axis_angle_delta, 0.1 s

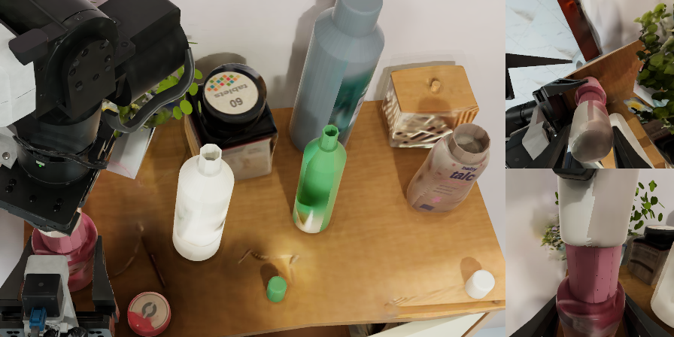R 251 232 71, 94 32 11, 32 -95 0, 62. L 253 229 175, 4 20 -98, 100 0 4, 47. Camera -9 13 759, 51 9 -85, 29 -95 8

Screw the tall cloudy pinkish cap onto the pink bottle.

right position: 0.2 -0.2 -0.1; rotation: -0.31 0.35 -0.88 0.3; gripper: 4.4
left position: 0.2 -0.1 -1.1; rotation: -0.04 -1.00 0.03 0.9; gripper: 4.3
